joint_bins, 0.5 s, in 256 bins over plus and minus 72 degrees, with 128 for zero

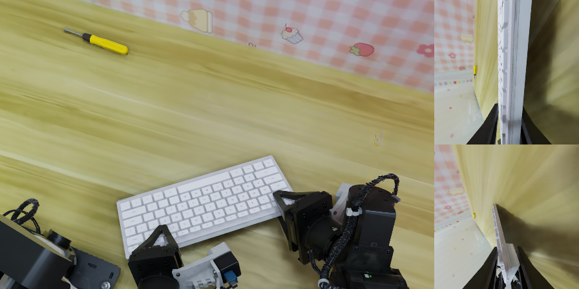R joints 16 67 15 1 -32 72, 220 -76 50, 38 66 -65, -54 -41 -73, 30. L joints -97 97 42 -67 -44 -53, 99 78 59, 74 30 -61, -49 -39 -78, 29. Camera 39 -33 764, 31 12 -94, 36 -93 0

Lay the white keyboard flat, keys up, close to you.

124 135 119 142 126 125 81 124 140 130 135 130 124 81
